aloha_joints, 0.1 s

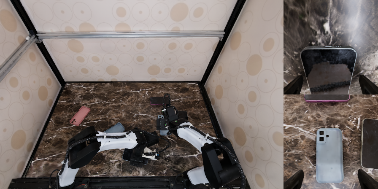R joints 20 81 42 -20 12 17, 321 -222 81, 54 -1 -84, 0 -100 2, 94. L joints -67 120 83 -54 0 34, 146 -46 18, 0 1 -100, -98 20 0, 94. Camera -130 -54 900, 64 -2 -77, -1 -100 1
[-1.165, 2.096, 1.449, -0.940, 0.000, 0.599, 1.00, 0.353, 1.407, 0.737, -0.355, 0.203, 0.290, 0.99]

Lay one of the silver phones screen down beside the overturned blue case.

[-1.166, 2.104, 1.455, -0.936, -0.002, 0.592, 1.00, 0.353, 1.407, 0.737, -0.355, 0.203, 0.290, 1.00]
